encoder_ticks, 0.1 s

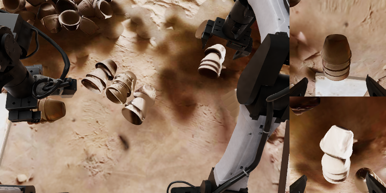R joints -10 125 115 -81 0 14, 411 -300 100, -3 1 -100, -40 -92 0, 92. L joints -4 86 66 -71 0 81, 248 213 105, -1 0 -100, -100 -9 1, 91. Camera 7 -12 681, 40 -8 -91, -5 -100 7
1939,3476,3353,1122,2051,2205,92,2000,3028,2794,1243,2051,2970,91

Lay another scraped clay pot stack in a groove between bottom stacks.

1939,3476,3354,1122,2051,2205,92,2000,3028,2794,1243,2053,2970,92
